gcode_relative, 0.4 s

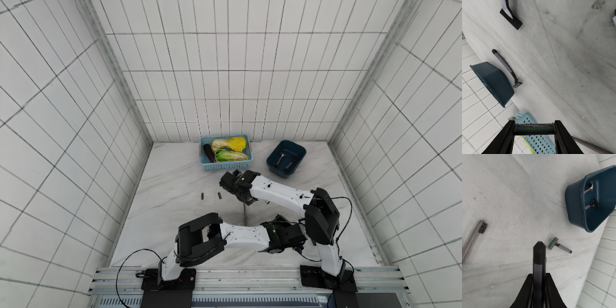R 317 -51 134, 51 -37 -77, 41 -68 60, 12. L 201 -139 78, 69 -28 -67, -42 60 -68, 38. Camera -118 61 892, 65 0 -76, 0 -100 -1

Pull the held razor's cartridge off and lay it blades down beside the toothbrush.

T1 G91 G1 X-1.6 Y-2.8 Z34.2 A-0.1 B0.1 C0.0 S0.0
T2 G91 G1 X-0.6 Y21.1 Z-19.0 A6.3 B9.3 C5.9 S0.0
